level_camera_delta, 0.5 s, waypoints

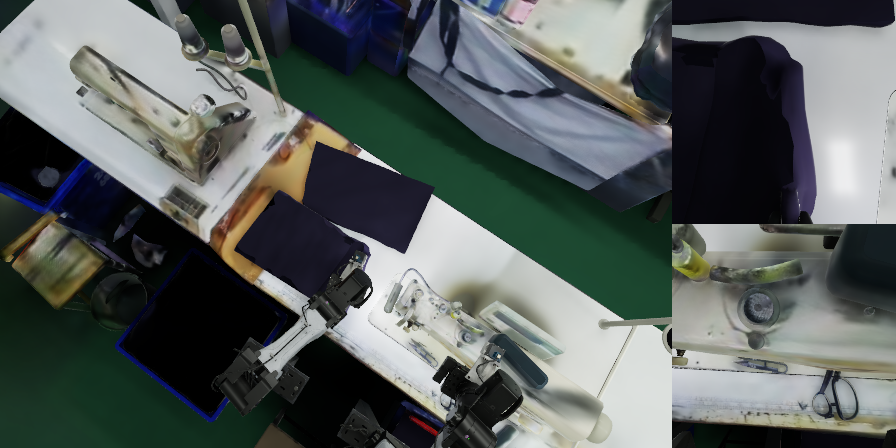R 301 1088 -74, 22 90 39, 86 2 -52, 95. L 57 1297 161, 28 86 43, 90 -8 -42, 9. Camera 1389, 0 97 24, 100 0 0

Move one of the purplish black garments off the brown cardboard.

L476381510472507482491
